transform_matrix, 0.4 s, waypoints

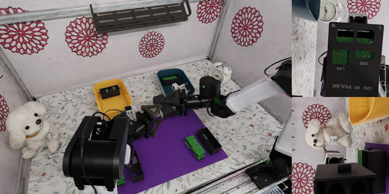R 345 -2 143, 39 90 -17, -1 -18 -98, 43. L 308 39 135, 35 -94 -2, 3 -1 100, 84. Camera -80 239 651, 67 -25 -69, -36 -93 0
right matrix: 0.919 -0.008 0.394 0.345 -0.389 -0.182 0.903 -0.002 0.064 -0.983 -0.170 0.143; gripper: 0.043
left matrix: 0.937 0.032 0.349 0.308 0.350 -0.013 -0.937 0.039 -0.026 0.999 -0.023 0.135; gripper: 0.084

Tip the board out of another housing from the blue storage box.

right matrix: 0.921 -0.012 0.390 0.345 -0.385 -0.186 0.904 -0.002 0.061 -0.982 -0.176 0.141; gripper: 0.000
left matrix: 0.937 0.033 0.348 0.313 0.349 -0.019 -0.937 0.016 -0.025 0.999 -0.030 0.135; gripper: 0.042
